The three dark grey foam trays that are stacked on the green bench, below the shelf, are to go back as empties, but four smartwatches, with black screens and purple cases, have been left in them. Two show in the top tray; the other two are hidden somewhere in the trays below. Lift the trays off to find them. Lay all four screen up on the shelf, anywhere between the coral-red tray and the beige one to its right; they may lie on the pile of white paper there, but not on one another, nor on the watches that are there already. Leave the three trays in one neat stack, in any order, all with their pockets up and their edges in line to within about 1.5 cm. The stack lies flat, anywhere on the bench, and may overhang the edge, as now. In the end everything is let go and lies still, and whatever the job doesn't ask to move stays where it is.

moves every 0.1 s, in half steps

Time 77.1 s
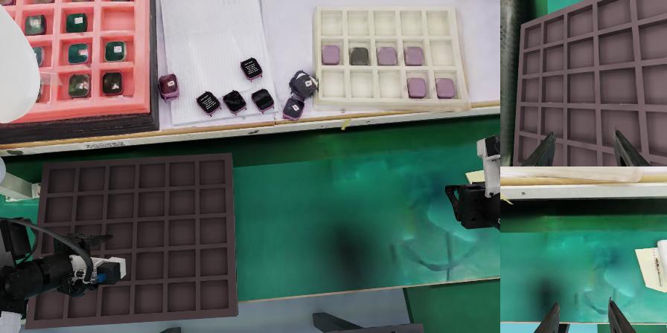C573 R594665290494583555600501508044 L432690265552579533502537407053

hold
hold
hold
hold
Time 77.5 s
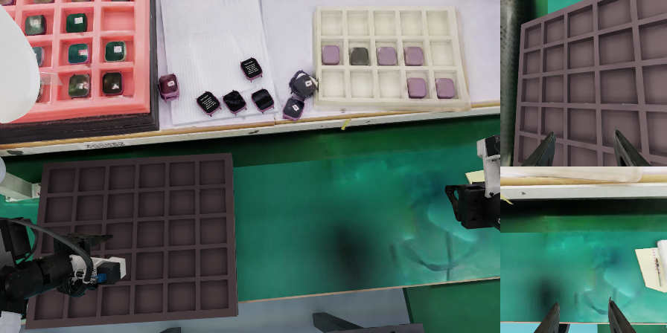C573 R594665290494583555600501508044 L432690265552579533502537407053

hold
hold
hold
hold
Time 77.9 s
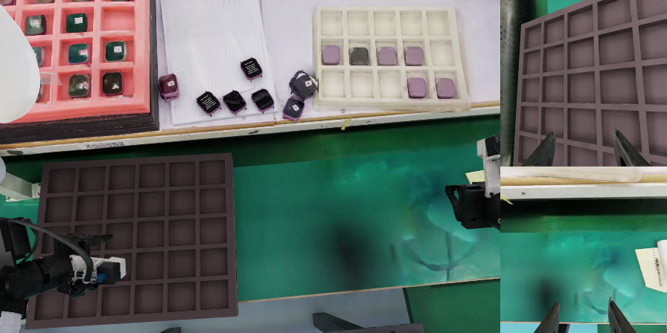C573 R594665290494583555600501508044 L432690265552579533502537407053

done
